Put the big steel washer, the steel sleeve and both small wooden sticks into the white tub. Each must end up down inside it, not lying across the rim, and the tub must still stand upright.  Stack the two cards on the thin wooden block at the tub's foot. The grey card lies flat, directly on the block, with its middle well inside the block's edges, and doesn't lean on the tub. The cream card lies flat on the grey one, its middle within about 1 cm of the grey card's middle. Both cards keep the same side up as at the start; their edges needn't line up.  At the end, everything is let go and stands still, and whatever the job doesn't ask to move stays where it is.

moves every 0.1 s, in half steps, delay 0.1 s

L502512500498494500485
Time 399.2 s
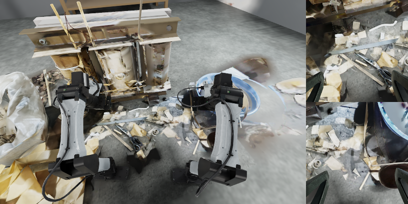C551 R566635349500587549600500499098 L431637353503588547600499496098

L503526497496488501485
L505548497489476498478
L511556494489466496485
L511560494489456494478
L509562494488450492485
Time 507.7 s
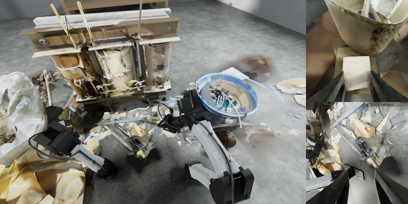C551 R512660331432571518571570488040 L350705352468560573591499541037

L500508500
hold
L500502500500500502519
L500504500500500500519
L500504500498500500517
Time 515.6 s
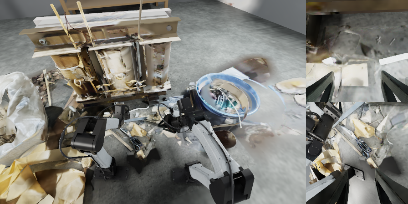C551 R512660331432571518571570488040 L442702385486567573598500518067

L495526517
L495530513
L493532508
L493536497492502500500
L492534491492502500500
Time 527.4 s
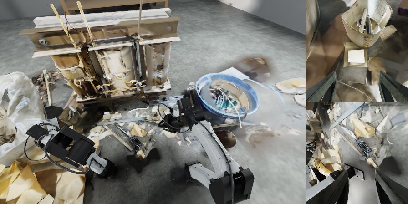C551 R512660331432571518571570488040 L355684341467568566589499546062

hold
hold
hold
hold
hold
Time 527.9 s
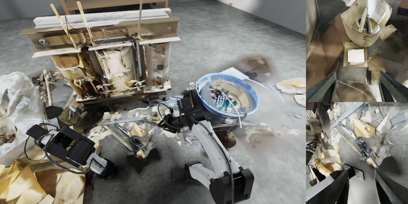C551 R512660331432571518571570488040 L356685341467568566589499546062

hold
hold
hold
hold
hold
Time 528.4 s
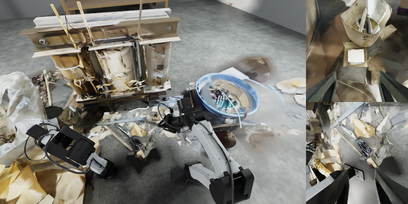C551 R512660331432571518571570488040 L356685341467568566589499546062

hold
hold
hold
hold
hold
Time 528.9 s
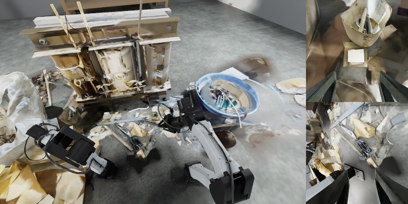C551 R512660331432571518571570488040 L356685341467568566589499546062

done
